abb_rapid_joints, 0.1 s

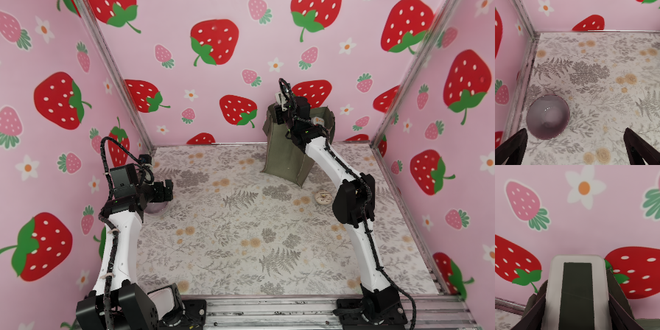R joints 23 139 137 -5 14 -9, 662 -77 320, 98 14 -13, 16 -97 18, 52. L joints 18 68 58 -33 13 12, 339 377 229, 76 0 -65, 0 -100 0, 95. Camera -135 56 886, 65 2 -76, 0 -100 -2
T_ROB_R: MoveAbsJ [22.5,138.8,136.7,-5.5,14.1,-8.6], vmax, fine, tool0;
T_ROB_R: g_MoveTo 52.0;
T_ROB_L: MoveAbsJ [17.5,67.6,57.7,-32.6,12.9,12.3], vmax, fine, tool0;
T_ROB_L: g_MoveTo 95.1;

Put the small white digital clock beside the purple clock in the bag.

T_ROB_R: MoveAbsJ [22.4,138.6,135.5,-2.4,14.9,-8.4], vmax, fine, tool0;
T_ROB_R: g_MoveTo 19.1;
T_ROB_L: g_MoveTo 95.2;
